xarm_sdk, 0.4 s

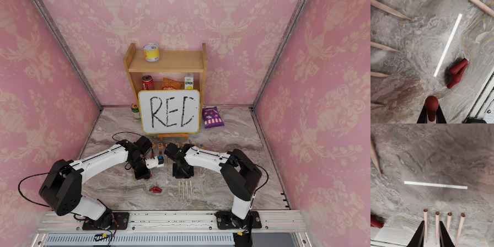R 192 -43 44, -2 9 -100, 3 -100 -10, 19. L 187 132 64, -14 -22 -97, -91 -36 21, 11. Camera -122 -64 874, 63 0 -78, -1 -100 -1
right.set_servo_cartesian([191.8, -43.4, 44.4, -174.5, 1.2, 1.7])
right.set_gripper_position(173)
left.set_servo_cartesian([186.6, 131.9, 64.2, 167.6, -8.5, -66.6])
left.set_gripper_position(103)

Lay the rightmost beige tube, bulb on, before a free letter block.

right.set_servo_cartesian([149.6, -76.3, 43.7, -179.3, 0.5, 2.4])
right.set_gripper_position(178)
left.set_servo_cartesian([208.0, 122.2, 90.8, 159.7, -13.1, -52.6])
left.set_gripper_position(70)
